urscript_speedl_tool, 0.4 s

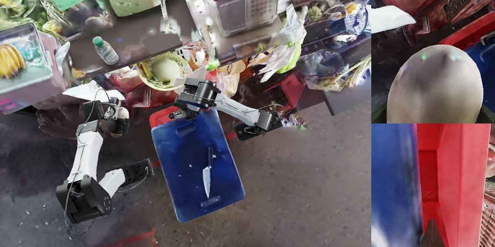R -48 1229 211, -26 96 -2, -33 -7 94, 0. L -337 923 122, 4 97 25, 99 0 -16, 89. Camera 867, -4 99 12, 100 4 0

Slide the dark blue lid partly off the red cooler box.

speedl(in_tool([0.000, -0.084, 0.017, 0.12, -0.01, 0.03]), a=5) # right
rq_move(255) # right
speedl(in_tool([0.000, 0.000, 0.000, 0.00, 0.00, 0.00]), a=5) # left
rq_move(62) # left
